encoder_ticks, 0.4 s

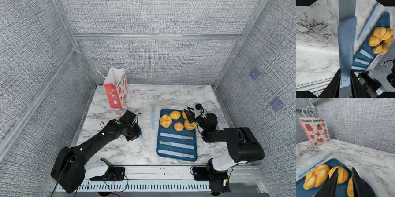R joints 2 90 19 62 -31 -1, 372 -210 137, 84 53 -13, 53 -85 -5, 31. L joints -32 70 45 -41 17 -63, 205 119 101, 17 -46 -87, 42 -77 48, 23. Camera -133 60 876, 63 0 -77, 0 -100 0
2068,3067,2269,2754,1698,2040,31,1686,2846,2560,1578,2246,1333,23

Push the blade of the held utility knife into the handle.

2161,3206,2500,2709,1345,2049,30,1778,2809,2379,2123,2578,1170,0
